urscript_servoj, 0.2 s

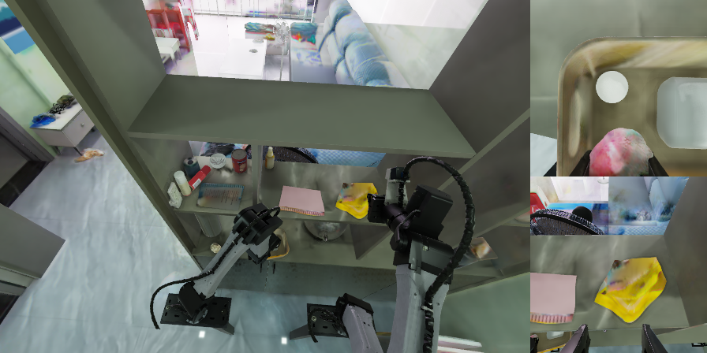R joints -19 51 65 -47 -14 -11, 273 -282 616, 85 -4 -53, -3 -100 3, 40. L joints -41 151 51 27 -22 -51, 296 61 81, 46 11 -88, 23 -97 -1, 39. Camera -81 31 1127, 62 1 -79, 6 -100 3
servoj([-0.3377, 0.8875, 1.1323, -0.8249, -0.2506, -0.1902]) # right
rq_move(144) # right
servoj([-0.7137, 2.6282, 0.8875, 0.4658, -0.3920, -0.8858]) # left
rq_move(149) # left

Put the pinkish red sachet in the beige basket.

servoj([-0.7024, 2.6229, 0.9105, 0.4658, -0.4057, -0.8667]) # left
rq_move(205) # left
